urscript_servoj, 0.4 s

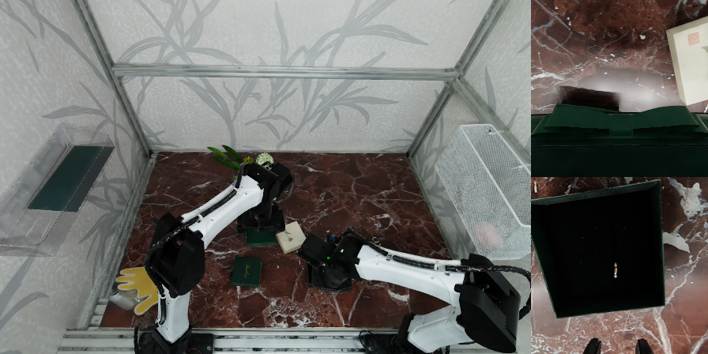R joints 55 85 53 -54 7 63, 157 -111 68, 11 -2 -99, -13 -99 1, 23. L joints -38 110 99 -80 -1 -43, 280 82 149, 0 1 -100, 8 -100 -1, 84. Camera -114 75 885, 63 -1 -77, 0 -100 1
servoj([0.9614, 1.4870, 0.9188, -0.9427, 0.1135, 1.0950]) # right
rq_move(192) # right
servoj([-0.6676, 1.9120, 1.7363, -1.4000, -0.0104, -0.7543]) # left
rq_move(30) # left

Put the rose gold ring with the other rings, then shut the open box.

servoj([0.9689, 1.4905, 0.9334, -0.9520, 0.1278, 1.1054]) # right
rq_move(190) # right
rq_move(35) # left
